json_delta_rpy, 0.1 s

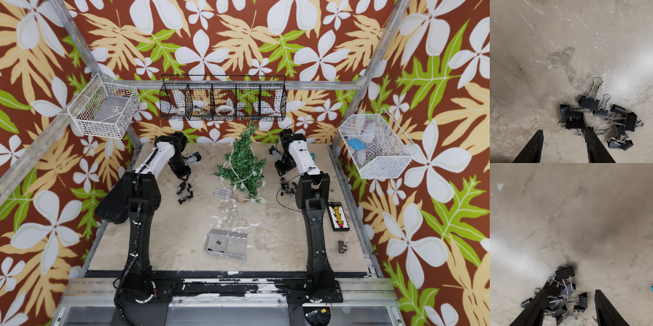R 508 -253 61, 9 0 -100, 61 -79 6, 48. L 481 248 60, 4 1 -100, -78 -62 -4, 38. Camera -116 -51 891, 64 0 -77, 0 -100 0

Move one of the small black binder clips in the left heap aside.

{"right": {"position": {"x": -0.1, "y": 0.0, "z": 0.3}, "grip": 0.52}, "left": {"position": {"x": 0.7, "y": 0.1, "z": 0.6}, "rotation": {"roll": 0.1, "pitch": -0.1, "yaw": 0.2}, "grip": 0.41}}
